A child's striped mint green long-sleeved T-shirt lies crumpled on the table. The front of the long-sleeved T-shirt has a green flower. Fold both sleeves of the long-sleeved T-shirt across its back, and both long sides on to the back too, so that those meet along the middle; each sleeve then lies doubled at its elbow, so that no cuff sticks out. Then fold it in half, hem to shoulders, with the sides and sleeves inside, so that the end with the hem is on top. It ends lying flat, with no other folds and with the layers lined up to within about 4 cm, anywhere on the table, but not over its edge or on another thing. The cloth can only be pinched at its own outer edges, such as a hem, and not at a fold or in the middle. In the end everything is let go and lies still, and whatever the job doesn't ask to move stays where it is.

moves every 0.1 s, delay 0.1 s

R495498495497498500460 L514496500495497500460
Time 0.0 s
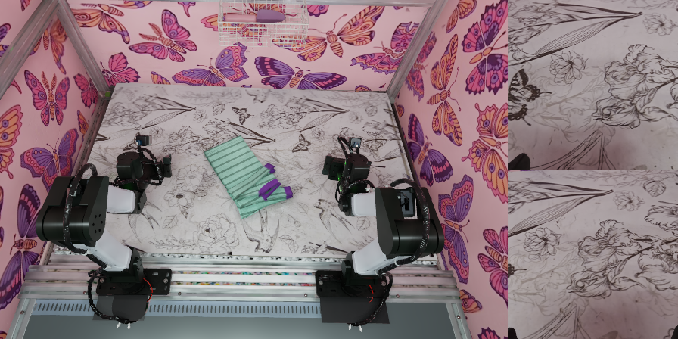C559 R577715390515544588599499484091 L422718393507543590600499493092

R490497489495497500460 L528491500491494499460
R488494486494496500460 L534486501489492499460
R485493485493495500479 L531483501487487499480
R485498483491495499489 L525491497483483499490
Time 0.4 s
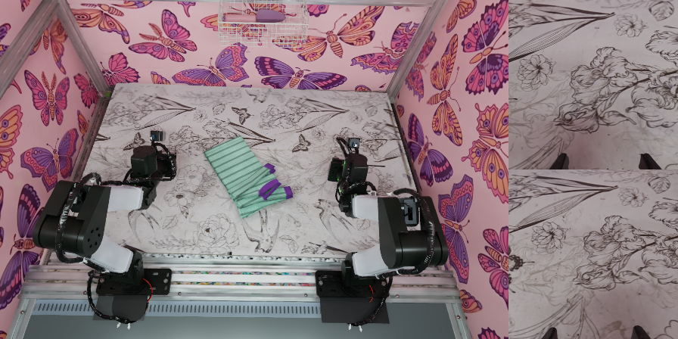C559 R575713387513547587599498486038 L434714393509548587600498490038

R486500483490496499500 L521498493481483500500
R485498484490496499500 L522498490481483500500
R486495485491496500500 L521499490480482501500
R487492487492497500500 L520501490481482501500
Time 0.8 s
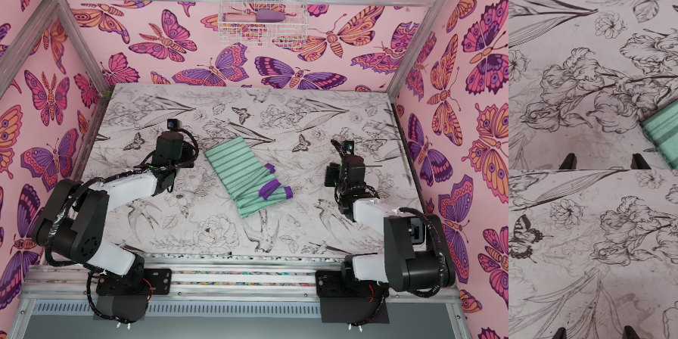C559 R569714381507556582600497493032 L449707394501561579600496502033

R488491487492497500500 L522502489480483502500
R487491486492497500500 L521503487480483503500
R488492486492497500500 L520502488481484503500
R487491485492497500500 L522502487482484500500
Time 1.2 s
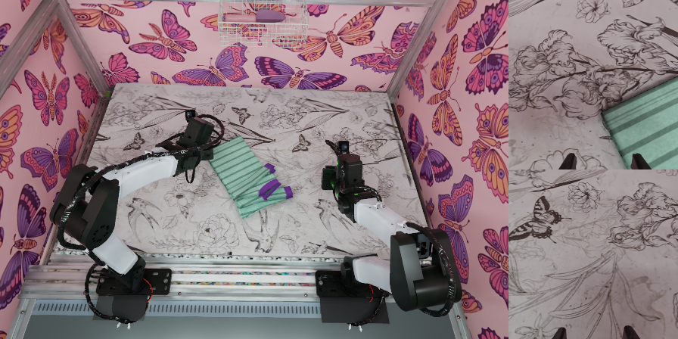C559 R565712376503562578600496499032 L462705394495573568599496512033

R487491484491497500500 L522503485483483498500
R488491486492498500500 L519504485485484498500
R488490485492498500500 L522506485486485495500
R488491483492498499500 L525507485486485493500
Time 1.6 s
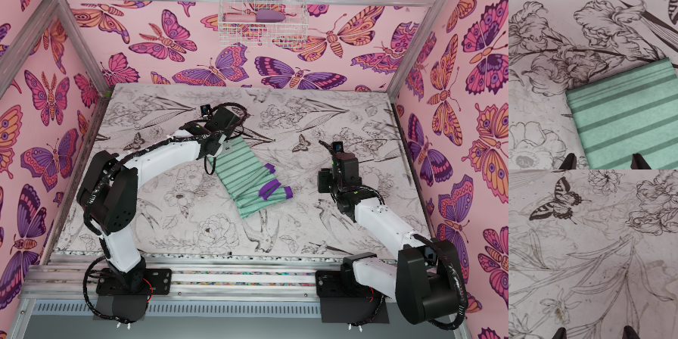C559 R560711372499569572600496505032 L473704393492581558597492524033

R490490485493498499500 L524507486487486493500
R490489485493498499500 L529507486487486491500
R490489484492498499500 L531507485487486491500
R490489485493499500500 L528507487487487492500
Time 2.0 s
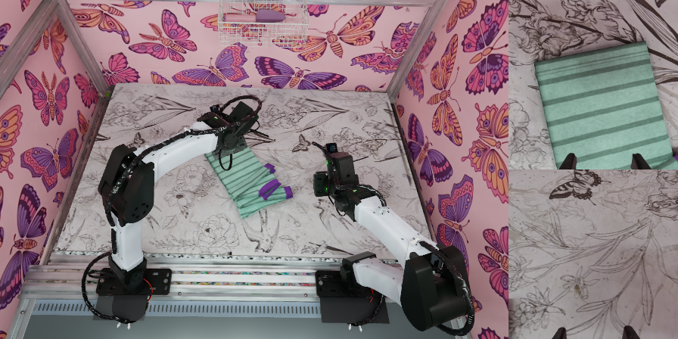C559 R556710368496574567599496510032 L483704392495586550593486534033

R490489484493499500500 L531507487487487491500
R490489483492499499500 L532507486486487491500
R490489485493498499500 L528507486487488492500
R490488484493498499500 L530508485487488491500
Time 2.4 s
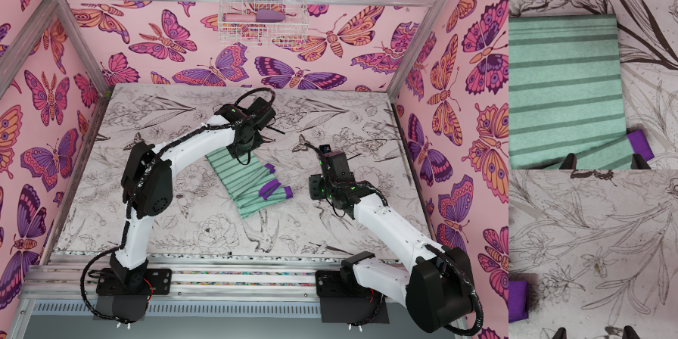C559 R551708363493580560599498515032 L496703391501591542587478545033

R491490484493499499500 L528508484486488492500
R491490484493499499500 L527508486487489493500
R495491490495500500500 L516508487489491496500
R497492491496501499500 L510509486489492498500
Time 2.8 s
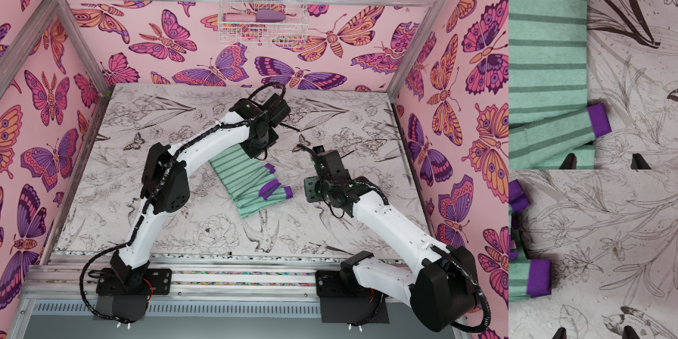C559 R547706358491584554598498519032 L509703389510593535578471555033

R497494492496500499500 L508508487490493499500
R495493492496500500500 L510508490491493498500
R496492495497500500500 L509509489492494499500
R496492495 L506509489492495500500
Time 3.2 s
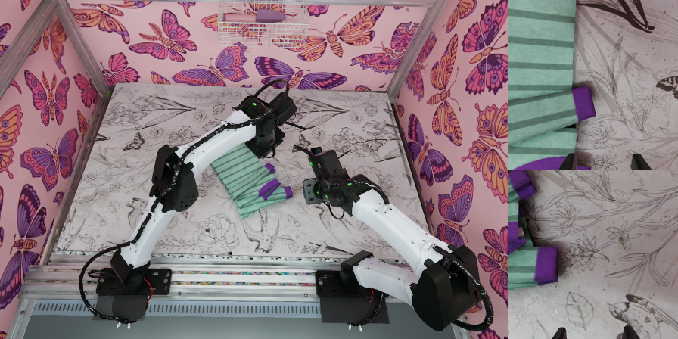C559 R546706356491586550598499520032 L514703388513594530574470561033

R495493496498500500500 L504509490493496501500
R495493496 L503509491493496501500
R496492497498500500500 L502509491493496501500
R497492497 L503509491493496501500
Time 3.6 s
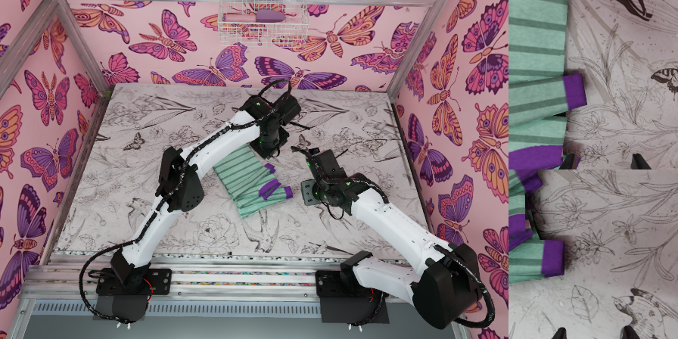C559 R544706354491587548598499521032 L517703388515595528571470564033

R498493498 L501509491494497502500
R498494499 L498509491495498503500
R498493500 L495509490495499504500
R498493501 L494509492495499504500
